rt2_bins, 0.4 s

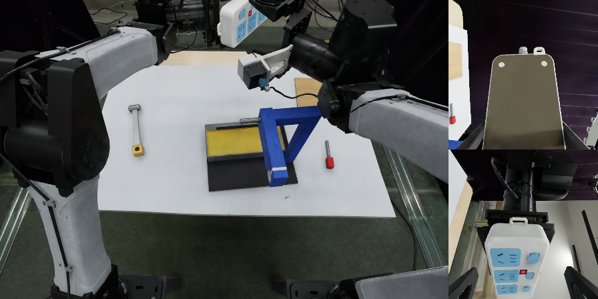R 459 -43 295, 64 77 -3, 4 1 100, 95. L 530 -30 281, 21 -98 -4, 9 -2 100, 72. Camera 58 1 574, 46 2 -89, 2 -100 -1

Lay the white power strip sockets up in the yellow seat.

0 130 127 128 128 126 128 0 128 128 129 128 129 128 170
